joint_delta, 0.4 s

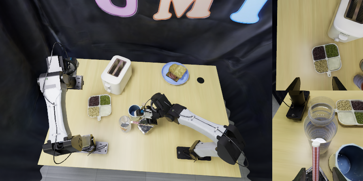R joints 50 81 53 -24 -36 -38, 150 24 158, -13 75 -65, 98 18 1, 41. L joints 14 78 99 -83 7 13, 279 359 320, 48 0 -88, -1 -100 0, 49. Camera -100 44 1002, 46 1 -89, 6 -100 1

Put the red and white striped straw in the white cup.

R544556482580531550501 L500500500500500500501
